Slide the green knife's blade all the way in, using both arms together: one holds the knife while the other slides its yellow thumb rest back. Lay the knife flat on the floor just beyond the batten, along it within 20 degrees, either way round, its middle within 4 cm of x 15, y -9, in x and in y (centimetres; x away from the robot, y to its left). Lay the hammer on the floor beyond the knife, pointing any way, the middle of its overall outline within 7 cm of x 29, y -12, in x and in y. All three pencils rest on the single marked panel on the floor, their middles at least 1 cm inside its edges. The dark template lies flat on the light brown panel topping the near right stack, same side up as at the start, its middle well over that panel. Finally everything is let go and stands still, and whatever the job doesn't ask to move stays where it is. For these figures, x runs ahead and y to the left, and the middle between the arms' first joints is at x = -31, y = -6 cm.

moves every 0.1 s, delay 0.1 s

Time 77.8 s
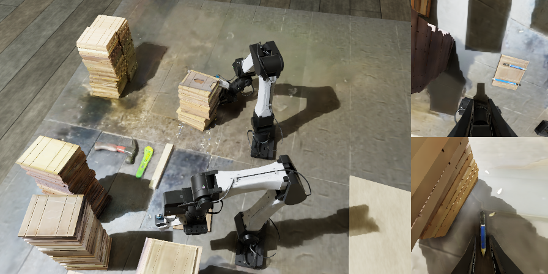C552 R519789530435576493501511599024 L496752356480598503479493598023

R502510499499501497500
R502509499498501497500
R501506499
R500503500
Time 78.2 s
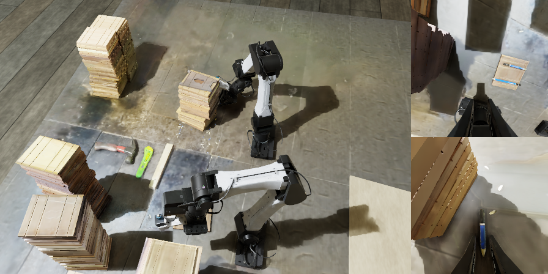C552 R520791530436577492502512599024 L496752356480598503479493598023

hold
hold
hold
hold
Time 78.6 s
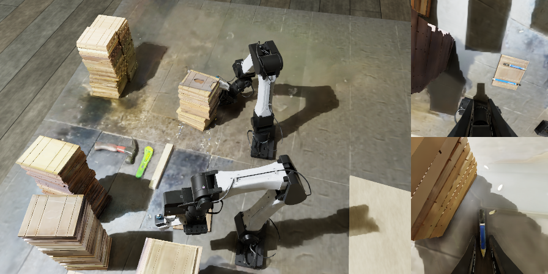C552 R520791530436577492503512599024 L496752356480598503479493598023

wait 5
R501502500500500499476
R501502500500500499476
R501501498499500500491
R501500498499500500493
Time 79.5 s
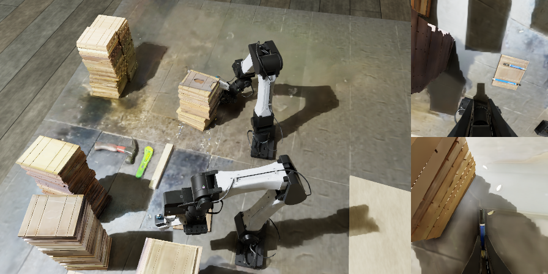C552 R519791531436577493503511599008 L496752356480598503479493598023

R501500497499500500493
R501500498499500500493
R503492495498500499493
R505484492497500499493
R507464494
R507445500499501500493
R506422511504506501493
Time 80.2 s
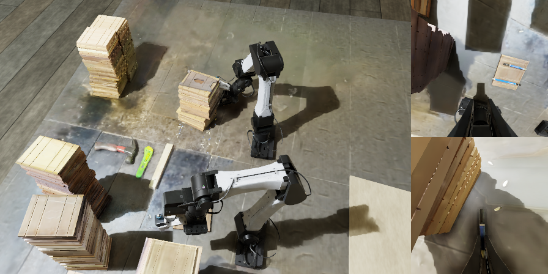C552 R521788528439578489503517599008 L496752356480598503479493598023

R508411513505511500493
R511409506502519498493
R512410501499524496493
R509412491496525495493
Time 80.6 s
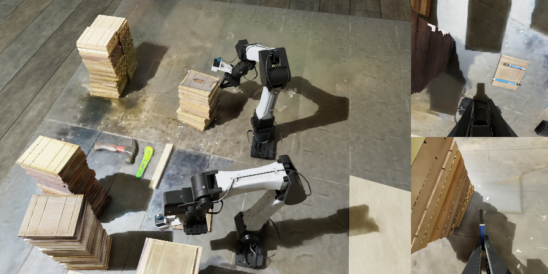C552 R522763534440580502514509599008 L496752356480598503479493598023

R505412484495524494493
R494417469498510497493
R488423457501497499493
R483442446503485501493
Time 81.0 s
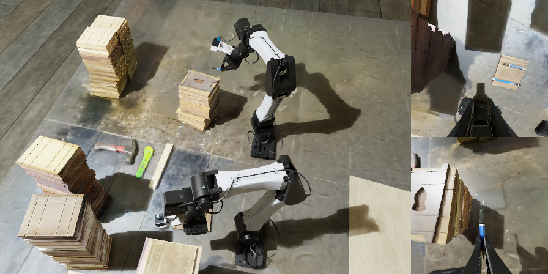C552 R521736531445583511529507595008 L496752356480598503479493598023

R480458441504478502493
R480473441505476503493
R481478445507475504493
R479483439509471507493
